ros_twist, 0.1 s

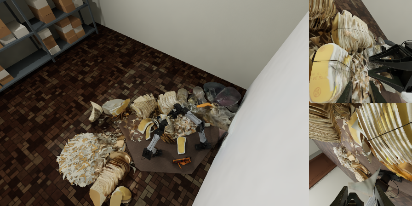R 331 79 294, 6 73 -68, -51 -56 -65, 42. L 285 135 313, 82 -38 -42, -3 -77 64, 26. Camera -552 382 1973, 55 -8 -83, -15 -99 0

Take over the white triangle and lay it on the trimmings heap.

right_twist: {linear: {x: -0.005, y: 0.023, z: -0.001}, angular: {x: 0.03, y: 0.09, z: -0.05}}
right_gripper: {position: 0.037}
left_twist: {linear: {x: 0.001, y: 0.001, z: -0.008}, angular: {x: 0.00, y: 0.00, z: 0.00}}
left_gripper: {position: 0.026}
